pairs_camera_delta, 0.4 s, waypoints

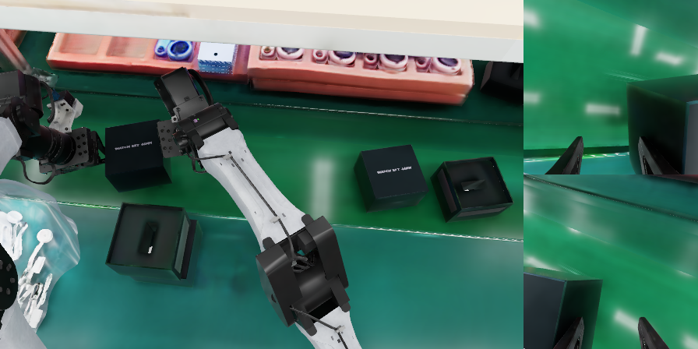R -164 -72 800, -37 -2 93, 92 -18 36, 51. L -332 -29 794, 25 17 95, 95 -22 -21, 52. Camera 769, 0 -46 -89

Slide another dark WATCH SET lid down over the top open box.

R: position x=-22 y=-2 z=-22 rotation rx=+2.9 ry=-2.5 rz=-1.2 grip=+1 | L: position x=+19 y=-20 z=-24 rotation rx=+4.5 ry=+4.3 rz=+0.9 grip=+1
